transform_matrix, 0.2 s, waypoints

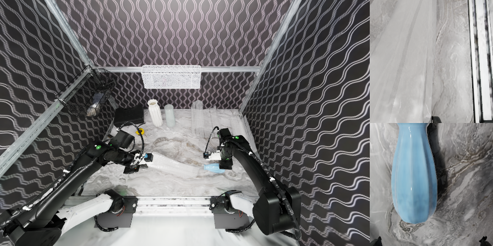R 212 -280 114, 7 -6 -100, 100 -5 7, 84. L 148 141 192, -1 -52 -85, -100 -1 1, 4. Camera -55 -60 800, 63 0 -78, 0 -100 0
right matrix: 0.057 0.996 0.068 0.212 0.997 -0.053 -0.056 -0.280 -0.052 0.071 -0.996 0.114; gripper: 0.084
left matrix: 0.010 -1.000 -0.007 0.148 -0.851 -0.005 -0.525 0.141 0.525 0.012 -0.851 0.192; gripper: 0.004

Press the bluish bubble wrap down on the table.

right matrix: 0.064 0.998 -0.009 0.191 0.990 -0.064 -0.126 -0.279 -0.126 -0.001 -0.992 0.098; gripper: 0.094
left matrix: 0.011 -1.000 -0.008 0.148 -0.851 -0.005 -0.525 0.141 0.524 0.012 -0.851 0.192; gripper: 0.000
